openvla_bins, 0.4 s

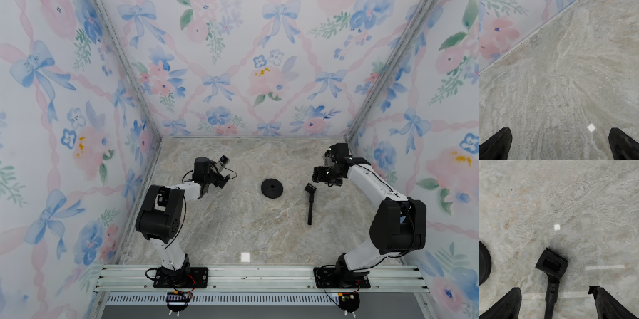R 374 91 914, -6 29 96, 99 15 1, 71. L -90 52 983, 41 -24 88, 74 65 -18, 92. Camera 883, 0 -63 -78

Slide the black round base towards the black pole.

125 138 128 72 132 137 169 158 132 136 110 157 171 255
